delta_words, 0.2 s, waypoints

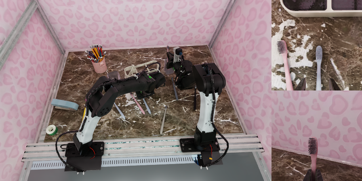R 195 701 720, -39 -11 92, 92 1 39, 6. L 21 807 485, -15 91 38, 93 1 36, 32. Camera 847, -2 85 53, 100 2 0

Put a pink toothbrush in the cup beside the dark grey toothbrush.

R left 1 up 4 near 2 tipaway 1 close 6 L tipaway 0 open 1
